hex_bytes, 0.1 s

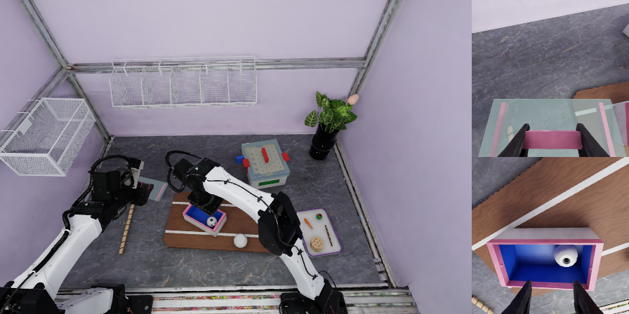R -106 771 401, -3 100 9, 85 7 -52, 42. L -325 713 461, 19 64 75, 97 1 -26, 46. Camera 881, -1 77 64, 100 1 0

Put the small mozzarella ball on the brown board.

7FF8028247DB7F98008B6800800800800800800FDF
